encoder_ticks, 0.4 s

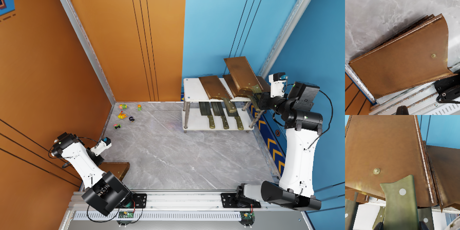R joints -17 76 107 -55 -22 -9, 351 -344 446, 91 11 -39, 11 -99 -2, 35. L joints 50 72 73 -89 9 83, 141 433 183, 14 -7 -99, -54 -84 -2, 0. Camera -136 53 891, 64 1 -77, 0 -100 -1
1860,2910,3264,1418,1803,1951,35,2619,2864,2873,1039,2148,2987,0

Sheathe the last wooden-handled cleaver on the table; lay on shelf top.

1715,3104,3488,1204,1752,1835,0,2619,2864,2873,1039,2148,2987,0
